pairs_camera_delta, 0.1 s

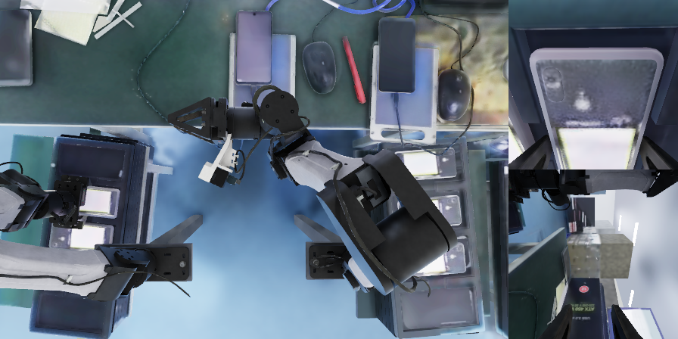R -134 -84 563, -100 -2 -1, 1 -5 -100, 39. L -451 83 848, 0 5 100, 11 -99 5, 81. Camera 705, 2 -3 -100

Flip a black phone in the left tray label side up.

R: position x=+0 y=+0 z=+0 grip=+1 | L: position x=-3 y=-2 z=-1 rotation rx=+0.5 ry=-0.5 rz=-0.5 grip=+11
